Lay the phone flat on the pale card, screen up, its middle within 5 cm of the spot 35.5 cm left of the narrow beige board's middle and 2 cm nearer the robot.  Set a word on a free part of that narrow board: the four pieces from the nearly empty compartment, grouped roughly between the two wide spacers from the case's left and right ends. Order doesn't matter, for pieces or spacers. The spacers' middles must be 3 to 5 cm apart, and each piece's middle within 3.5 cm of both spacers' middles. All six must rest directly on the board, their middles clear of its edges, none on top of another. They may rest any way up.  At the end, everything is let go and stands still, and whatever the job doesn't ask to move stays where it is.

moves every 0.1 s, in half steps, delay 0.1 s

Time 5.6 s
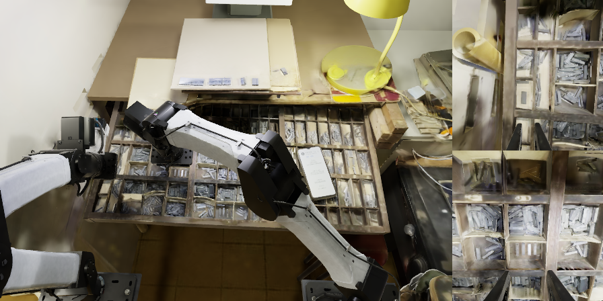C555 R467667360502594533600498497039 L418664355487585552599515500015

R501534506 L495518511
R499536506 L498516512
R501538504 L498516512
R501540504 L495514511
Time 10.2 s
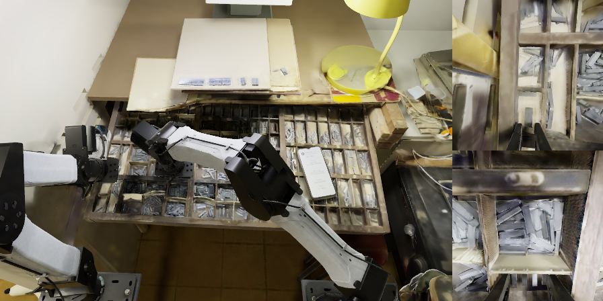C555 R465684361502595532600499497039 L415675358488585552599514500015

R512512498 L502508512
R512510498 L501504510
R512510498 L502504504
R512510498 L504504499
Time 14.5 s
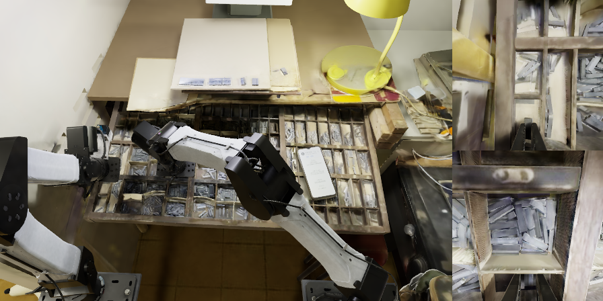C555 R467685360504595531600497497017 L415676360489584554599514499008

R492476503504500503500 L497478508508498501500
R492476503504500503500 L497478508508498501500
R492476503 L497478510508498501500
R492476503504500503500 L497478508508498501500
R492476503504500503500 L497478510508498501500
R492476503504500503500 L497478510508498501500
R492476503504500503500 L497478510508498501500
R492476503504500503500 L497478510508498501500
R492476503504500503500 L497478510508498501500
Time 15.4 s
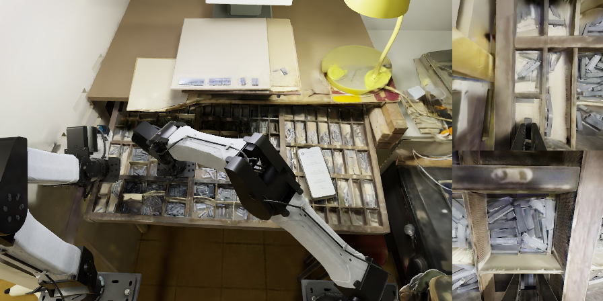C555 R467685360504595531600497497017 L416676360489584553599514499008

R492478503 L497480508508498501500
R490478503503500506500 L497486506
R489478505503500508500 L497492504
R489478505503500508500 L498496502
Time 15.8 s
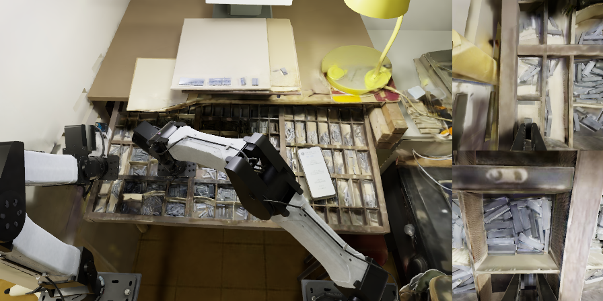C555 R468685360505595531600495497017 L415674361489582556599514499008

R488478504503500508500 L498498502
R488478504503500508500 L498498502
R488480504503500508500 L496498502
R488480504503500508500 L496498502
R486478504503500508500 L498498502
R488478504503500508500 L498498502
R488478504503500508500 L498496502
R488480504503500508500 L498498502
R486480502503500508500 L496498502
R488456502505500509500 L496498502
R490432501505500509500 L498498502
R498408496505500509500 L498498502
R501390494505500509500 L498498502
R514384486509500509500 L496498502
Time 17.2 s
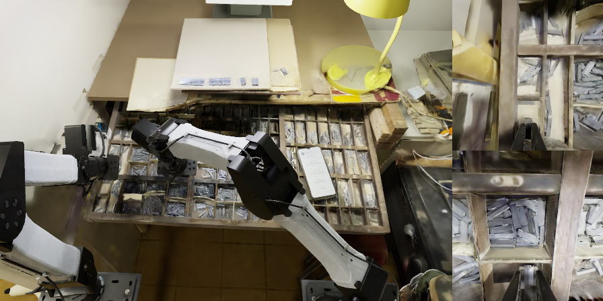C555 R469680360505595532600496497017 L415674361489582556599514499008

R527390478509500507500 L496498502
R550390465510500503500 L498498502
R561386458514500502500 L498498502
R573380454516500500500 L498498502
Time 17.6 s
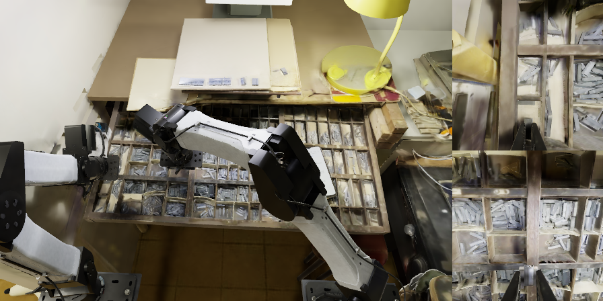C555 R475665356505594534600496496017 L415674361489582556599514499008

R575374456518500502500 L498498502
R583376473518500502500 L496498502
R595386484516500502500 L496498502
R607398502514500500500 L498496502
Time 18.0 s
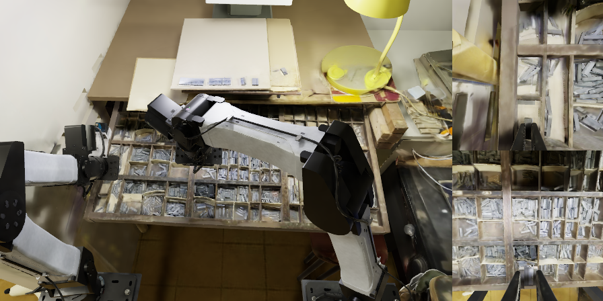C555 R489643349505590542600496497017 L415674361489582556599514499008

R615404517512500500500 L498496502
R621408529512500498500 L499496504
R616410527510496499500 L498498502
R614412522510494499500 L496498502
